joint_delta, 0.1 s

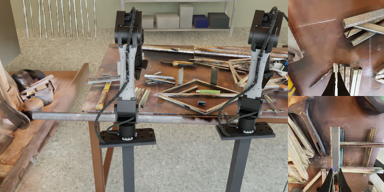R joints -29 86 58 -55 8 64, 226 -385 81, 3 -17 -99, -100 6 -4, 11. L joints -9 112 82 -50 3 9, 398 160 62, 17 -7 -98, -32 -95 1, 6. Camera -933 259 710, 87 -8 -49, -10 -100 0

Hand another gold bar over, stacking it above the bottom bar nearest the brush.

R498506484492510502489 L502511494499488485499
